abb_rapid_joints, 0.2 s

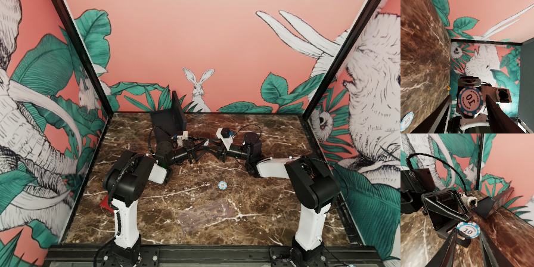R joints 27 111 56 48 -43 -4, 397 19 172, 35 93 -10, 93 -36 -2, 39. L joints -19 114 45 73 45 -97, 397 36 169, 43 -90 5, 5 8 100, 58. Camera -124 67 878, 64 -1 -77, 0 -100 2
T_ROB_R: MoveAbsJ [26.8,111.3,55.7,48.0,-43.0,-4.4], vmax, fine, tool0;
T_ROB_R: g_MoveTo 38.7;
T_ROB_L: MoveAbsJ [-19.5,113.9,45.2,73.1,45.1,-97.2], vmax, fine, tool0;
T_ROB_L: g_MoveTo 57.5;

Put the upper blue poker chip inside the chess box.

T_ROB_R: g_MoveTo 35.2;
T_ROB_L: MoveAbsJ [-19.5,113.9,45.2,73.0,45.0,-97.2], vmax, fine, tool0;
T_ROB_L: g_MoveTo 52.7;
